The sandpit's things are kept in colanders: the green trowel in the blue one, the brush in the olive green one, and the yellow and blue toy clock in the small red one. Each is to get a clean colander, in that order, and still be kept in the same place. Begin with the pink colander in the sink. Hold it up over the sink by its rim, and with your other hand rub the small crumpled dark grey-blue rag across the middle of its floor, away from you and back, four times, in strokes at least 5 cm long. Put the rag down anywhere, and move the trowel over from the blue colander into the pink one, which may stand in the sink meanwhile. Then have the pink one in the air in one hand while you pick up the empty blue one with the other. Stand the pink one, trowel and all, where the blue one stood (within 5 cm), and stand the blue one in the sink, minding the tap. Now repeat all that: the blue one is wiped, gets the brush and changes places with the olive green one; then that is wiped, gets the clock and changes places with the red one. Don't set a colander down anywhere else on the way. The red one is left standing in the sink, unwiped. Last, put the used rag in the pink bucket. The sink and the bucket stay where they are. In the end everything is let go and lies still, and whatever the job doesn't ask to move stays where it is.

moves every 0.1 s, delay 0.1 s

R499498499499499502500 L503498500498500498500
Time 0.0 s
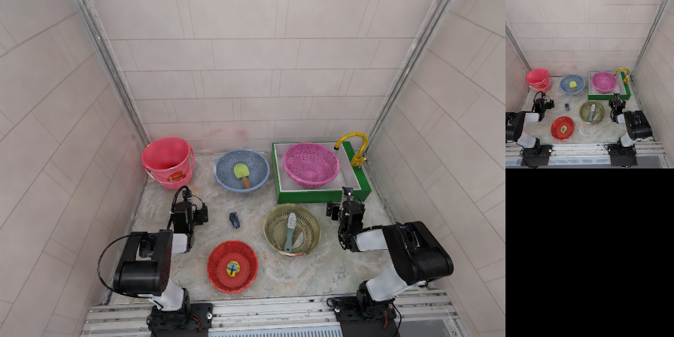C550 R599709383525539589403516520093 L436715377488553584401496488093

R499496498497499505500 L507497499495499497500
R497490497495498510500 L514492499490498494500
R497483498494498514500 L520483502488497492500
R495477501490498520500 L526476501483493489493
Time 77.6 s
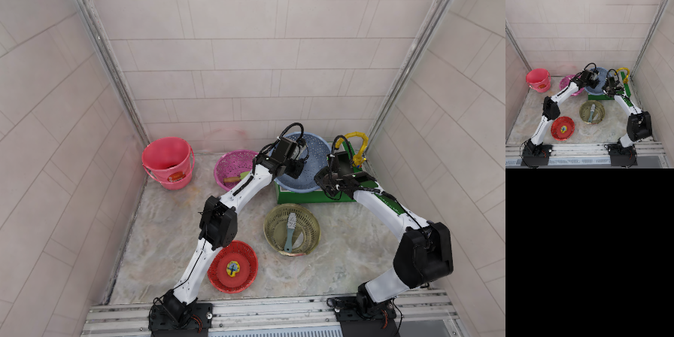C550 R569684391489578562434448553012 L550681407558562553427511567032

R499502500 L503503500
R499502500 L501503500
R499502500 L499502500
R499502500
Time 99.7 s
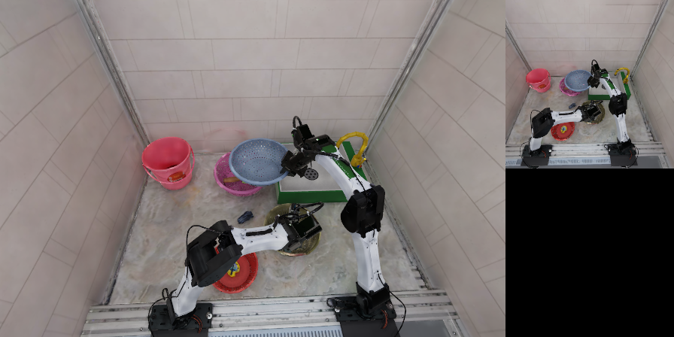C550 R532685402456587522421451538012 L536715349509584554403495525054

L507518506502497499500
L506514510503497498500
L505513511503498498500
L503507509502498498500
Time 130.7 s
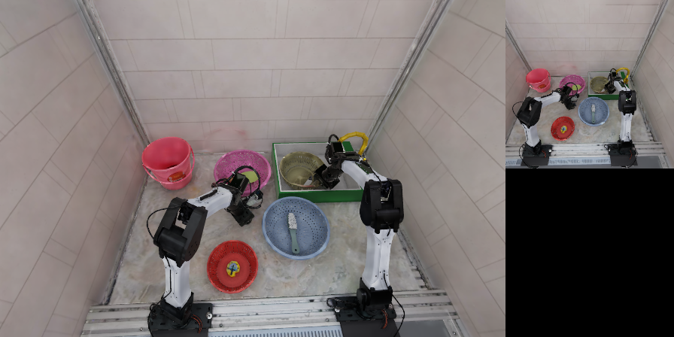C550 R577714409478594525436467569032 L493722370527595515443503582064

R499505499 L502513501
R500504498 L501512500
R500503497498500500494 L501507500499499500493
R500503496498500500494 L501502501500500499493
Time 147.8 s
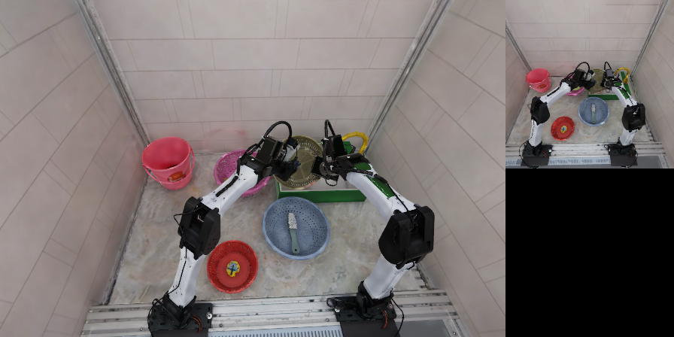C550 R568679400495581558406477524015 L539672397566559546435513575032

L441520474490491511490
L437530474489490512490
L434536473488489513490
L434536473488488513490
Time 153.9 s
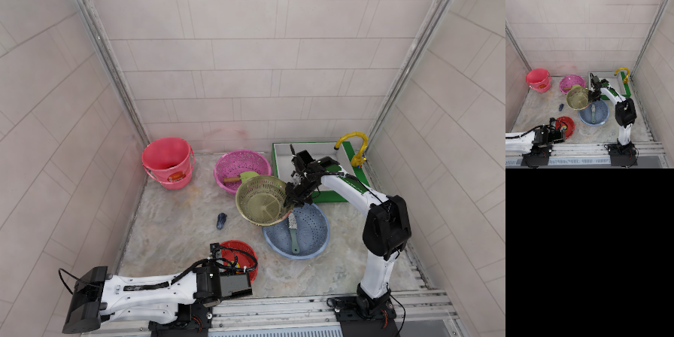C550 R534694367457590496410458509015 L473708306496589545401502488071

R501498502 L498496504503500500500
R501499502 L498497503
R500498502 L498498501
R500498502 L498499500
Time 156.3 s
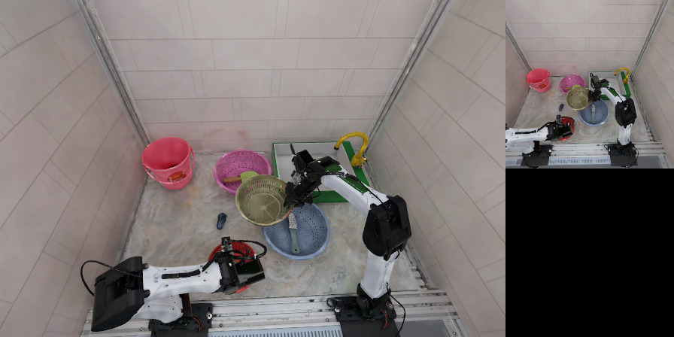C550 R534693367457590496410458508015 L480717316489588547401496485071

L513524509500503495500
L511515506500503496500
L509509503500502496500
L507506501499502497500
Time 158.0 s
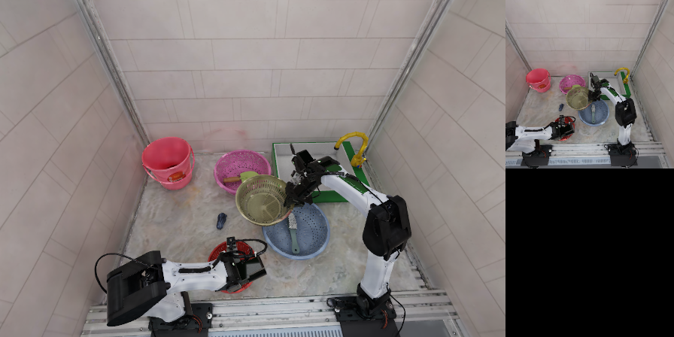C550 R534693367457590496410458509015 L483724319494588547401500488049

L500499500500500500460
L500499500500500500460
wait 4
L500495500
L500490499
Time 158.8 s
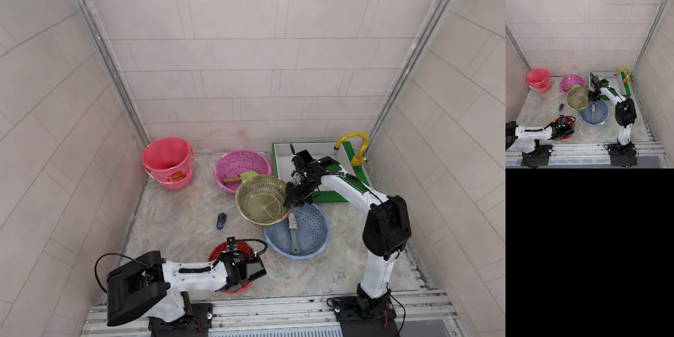C550 R534693367457590496410458509015 L483724319494588547401500488049

L501479499
L503470498
L506459501
L505453502500502500490
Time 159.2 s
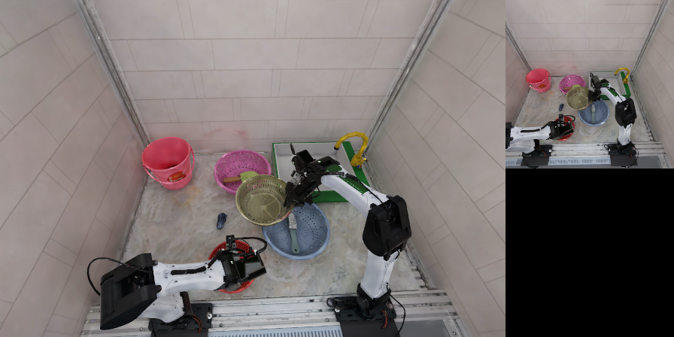C550 R534693367457590496410458509015 L483719319494588548401500488049

L504445508499504501490
L504440512499507501490
L505435520499509502490
L508433523498512503490
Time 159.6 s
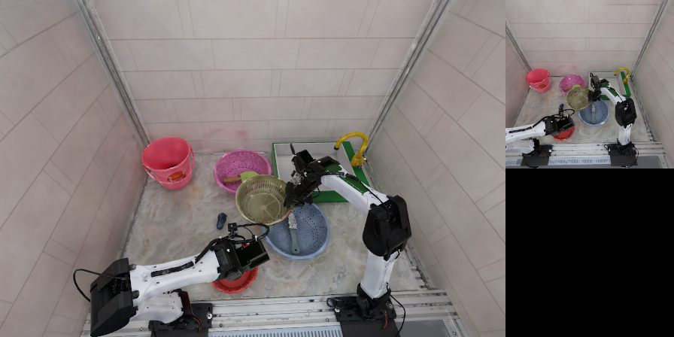C550 R534693367457590496410458509015 L487701323499587549401504490049

L512435528498515504490
L515441531498518505490
L518456533498520505490
L521465535498521505490
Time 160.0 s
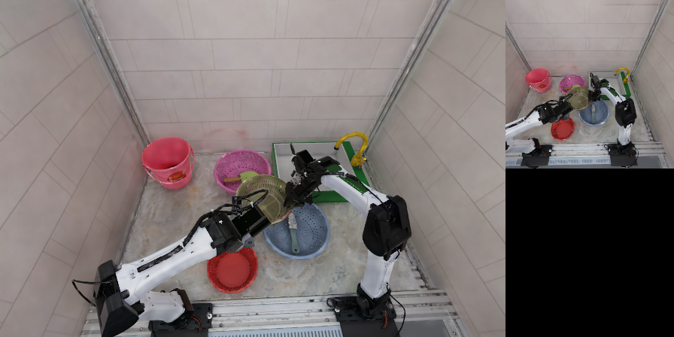C550 R534693367457590496410458509015 L491679334504587549400505500049

L526479539498521504490
L532488544499522503490
L536503547500522501490
L540512551501523499490
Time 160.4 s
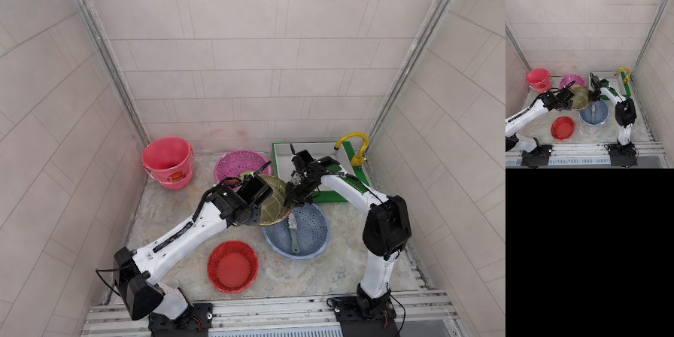C550 R534693367457590496410458509015 L496672347508589545401500517049

L542522551503522497490
L544528551505521496490
L540531543506517495490
L536532536507513494490
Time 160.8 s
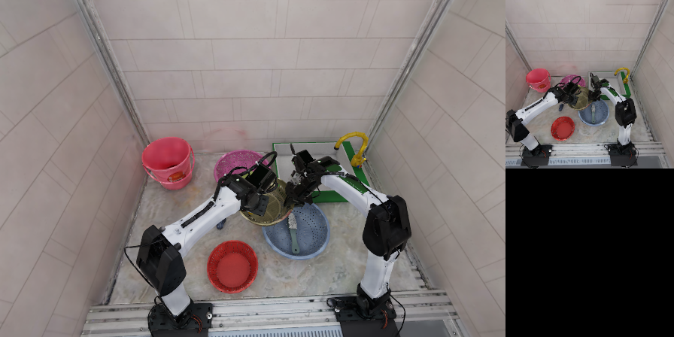C550 R534693367457590496410458509015 L503682361513591540406498534049

L528530527506509494490
L521530520505506495490
L517524517505503495490
L515519514504502495490
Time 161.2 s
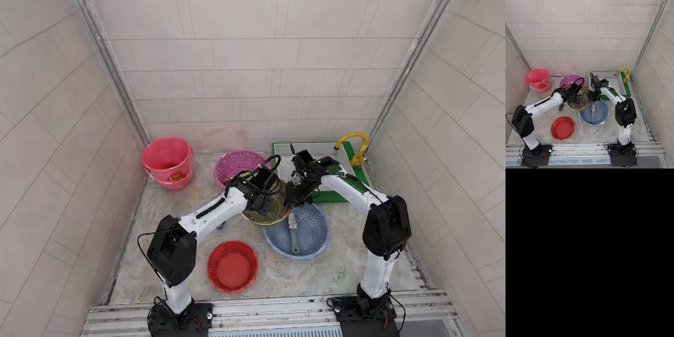C550 R534693367458590496410458509015 L508693366517590541409499542049

L513511513504501495518
L512506511504501496518
L510503509503501496516
L509504508502501497500
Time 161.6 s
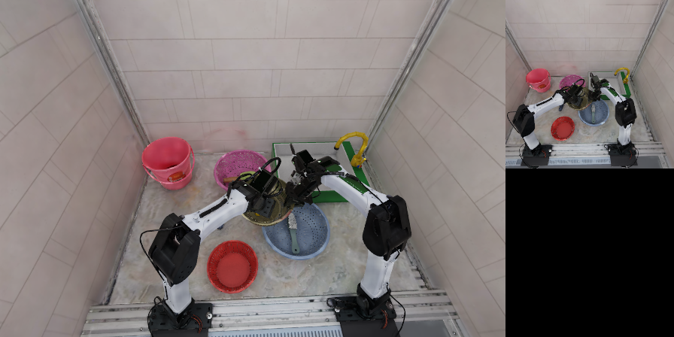C550 R534693367458590496410458509015 L510696368519589542409499542065

L508504507
L507505506
L506504505
L504503503
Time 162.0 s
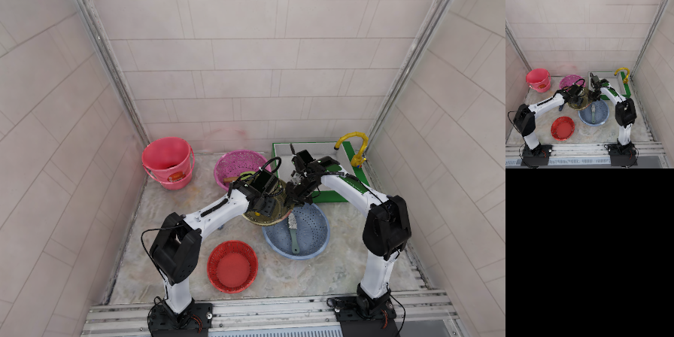C550 R534693367458590496410458509015 L511696369521588543410500543065

L502501502
hold
hold
hold
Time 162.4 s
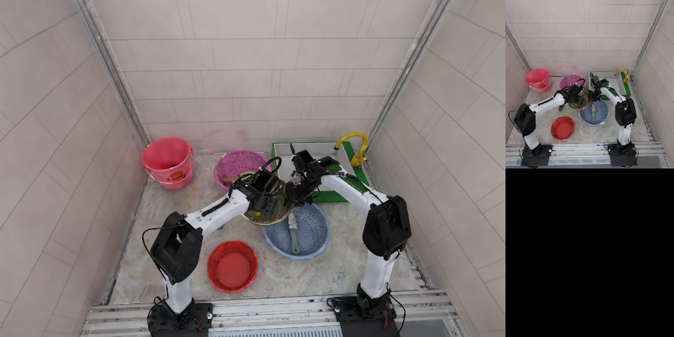C550 R534693367458590496410458509015 L512696370522587544410501543065

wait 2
L499495498
L499490497
L498479496
L497467495
L491451492500502501500
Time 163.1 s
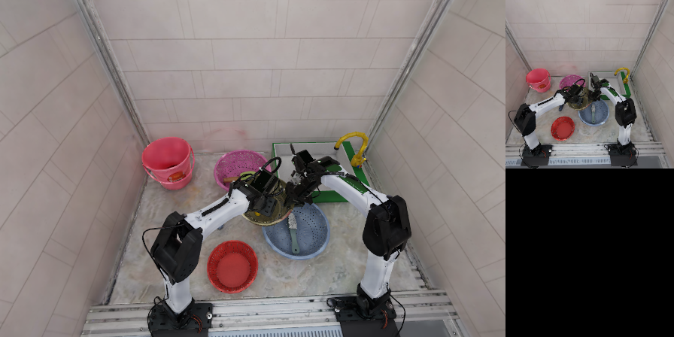C550 R534693367458590496410458509015 L511696369521588542410501543065

L484443487498503502500
L467441478494508504500
L454441470490512507500
L443454463485515507493
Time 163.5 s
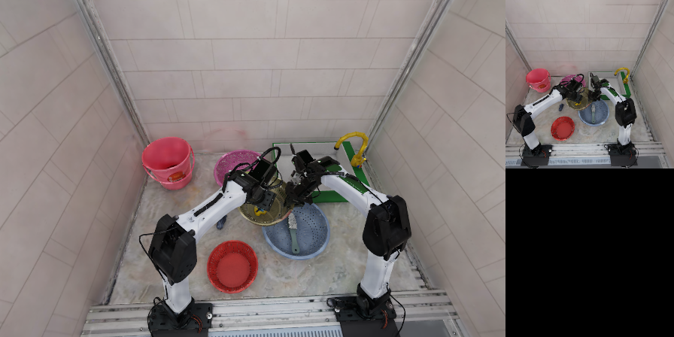C550 R534693367458590496410458509015 L507684368520590539411500546065

L440467457481518507493
L436491451476519505490
L435504447473519502493
L438517446473518497491
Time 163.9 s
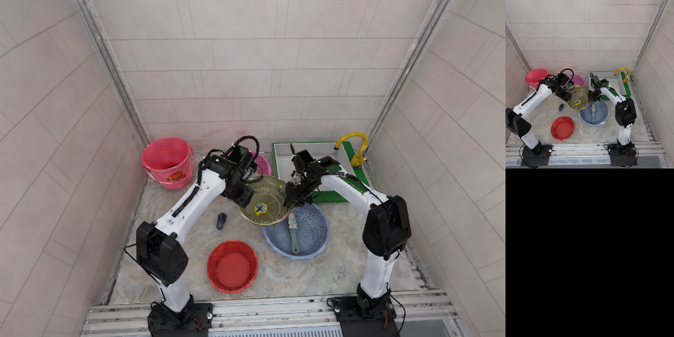C550 R534693367458590496410458509015 L488677361518596520417504556055

L441526445473516493494
L452532448475515490491
L461534453478513488494
L478533459483514489500
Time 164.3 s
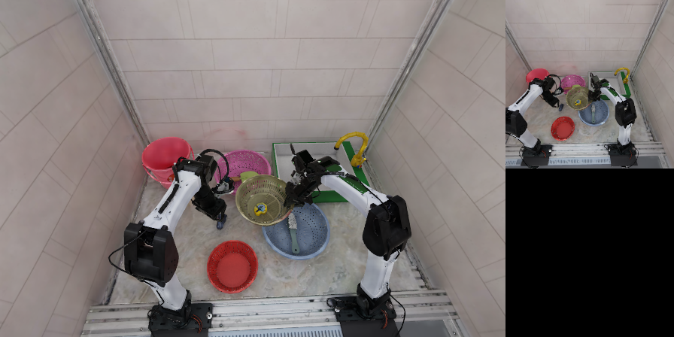C550 R534693367458590496410458509015 L467689349523597491423524559043

L490533465486514490500
L504530473491514493500
L511530480493512495500
L513523486496509496500
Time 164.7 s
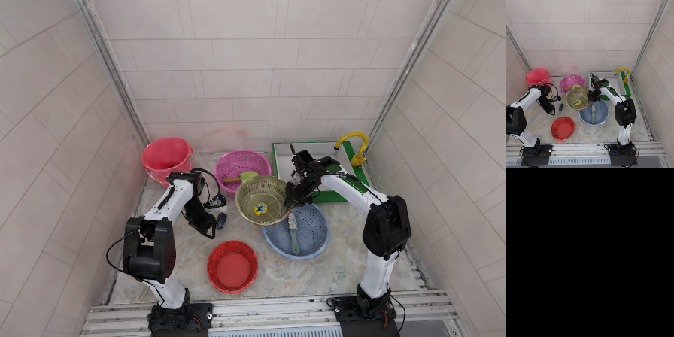C550 R534693367458590496410458509015 L461702338527592473431538562042

L513517489498506497500
L510507493499503497500
L507501494
L506497495
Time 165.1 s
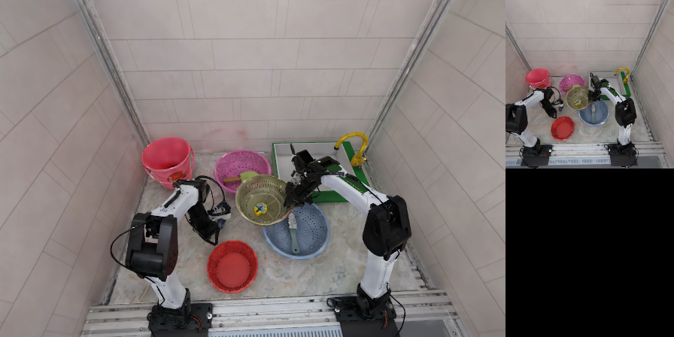C550 R534693367458590496410458509015 L463708337527592471435539565042

L505496493498500498500
L505496491497500498500
L505495491497500498500
L504495492497500498500
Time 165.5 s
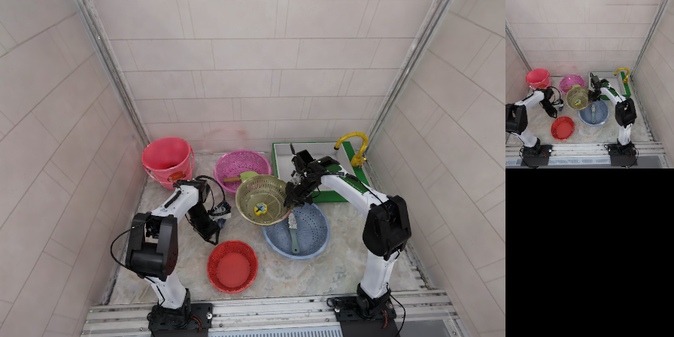C550 R534693367458590496410458509015 L464709337528592472436539566042

L503495493
L501495494
L500496495
L500497498
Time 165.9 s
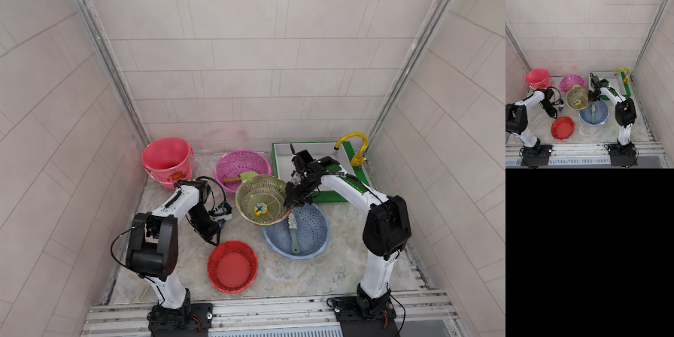C550 R534693367458590496410458509015 L465708336529591470436542565042

L499498499
L500498500
hold
hold
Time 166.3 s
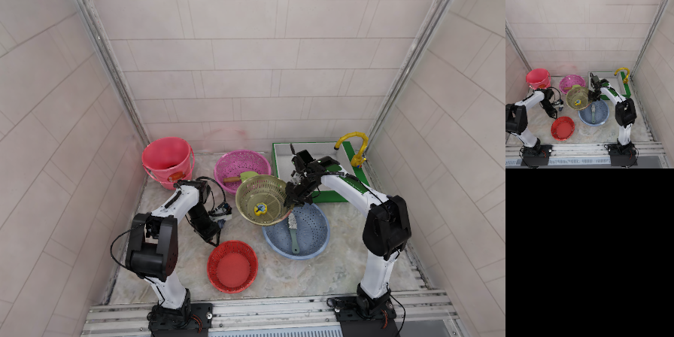C550 R534693367458590496410458509015 L465708335529591469436542564042

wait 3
L501505499
L502509498
L504518496
L507524497
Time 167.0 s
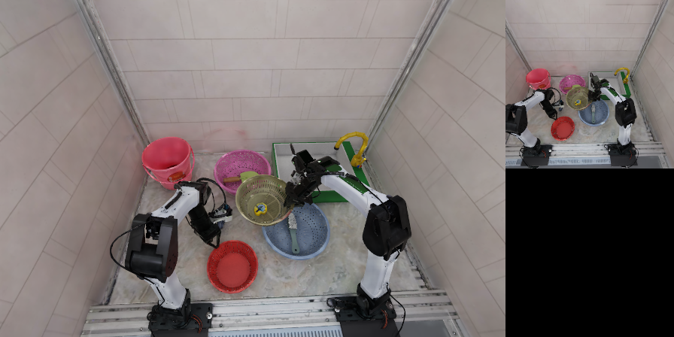C550 R534693367458590496410458509015 L465709333529590468437543564042

L509528498503498500500
L510529500504498500500
L509525504504498500500
L508521506504498499500
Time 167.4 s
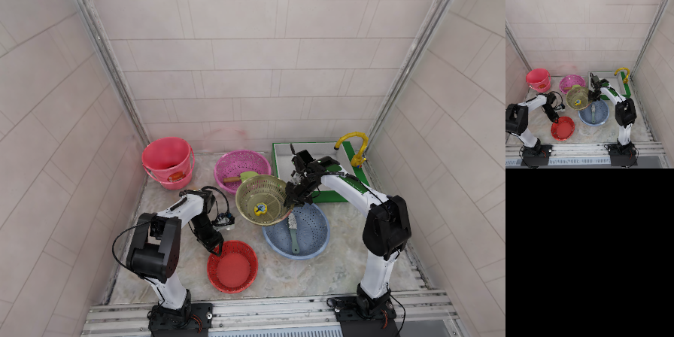C550 R534693367458590496410458509015 L467716329528590466437543564042

L506514509504498499500
L504510507502498499500
L503507507
L502507505
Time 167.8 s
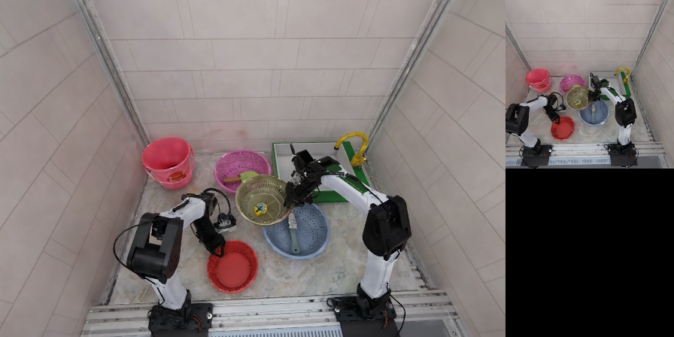C550 R534693367458590496410458509015 L468719329528591469436542565042

L502506504500499500495
L502506504500499500495
L501506503
L501504502
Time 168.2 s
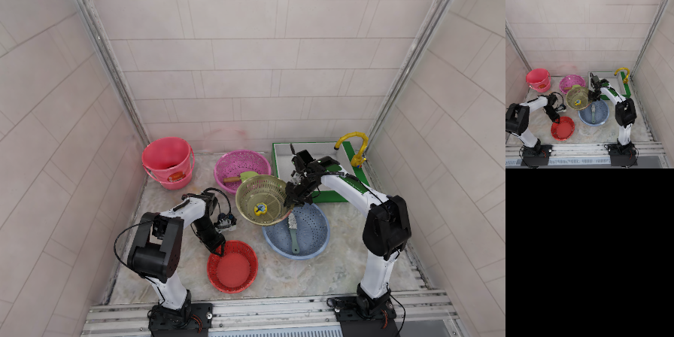C550 R534693367458590496410458509015 L469720330529591470436542565038

L500502501
hold
L502499498500500500489
L503498496500500500489
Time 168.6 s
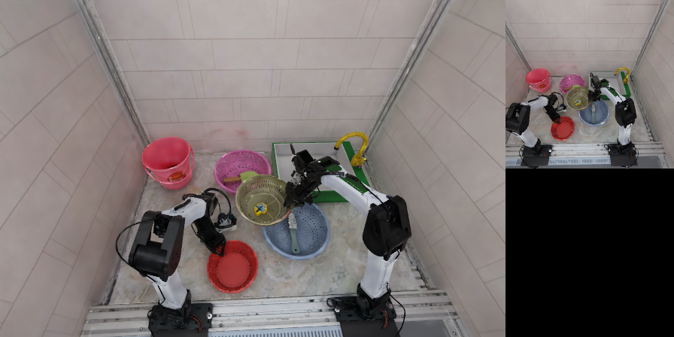C550 R534693367458590496410458509015 L469721331529591470436542564035

L503498496500500500483
L501498497500500500488
L500497499501499500494
L500497500
